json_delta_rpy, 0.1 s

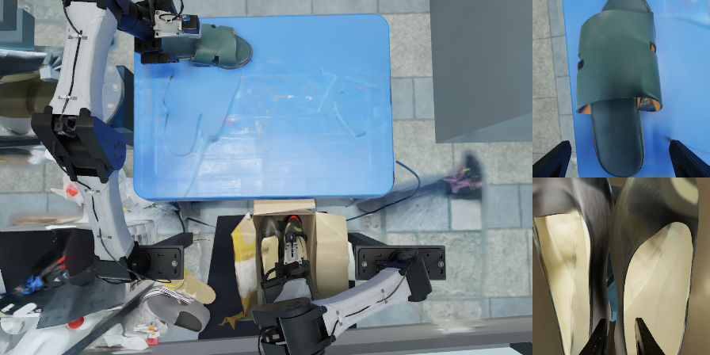R -57 -59 -271, 7 11 -99, 8 -99 -10, 27. L 511 213 78, 10 -38 -92, -99 5 -12, 90. Camera 157 -5 858, 5 1 -100, 0 -100 -1

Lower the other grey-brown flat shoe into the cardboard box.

{"right": {"position": {"x": -2.1, "y": 4.5, "z": 7.1}, "rotation": {"roll": 0.6, "pitch": 0.2, "yaw": 0.0}}, "left": {"position": {"x": 1.9, "y": -0.1, "z": -8.8}, "rotation": {"roll": -0.1, "pitch": 0.3, "yaw": 0.1}, "grip": 0.99}}
